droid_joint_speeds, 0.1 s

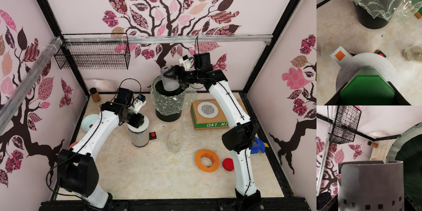R joints 20 131 147 -47 -40 41, 515 -1 350, 39 83 -39, 26 -51 -82, 76. L joints -17 92 82 -51 10 16, 373 165 204, 42 -29 -86, -58 -82 -1, 56. Camera -132 62 905, 65 0 -76, -2 -100 -1

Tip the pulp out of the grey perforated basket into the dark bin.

[0.00, 0.00, 0.00, 0.00, 0.00, 0.00, 0.62, 0.00, -0.01, -0.03, 0.02, 0.00, 0.00, 0.84]
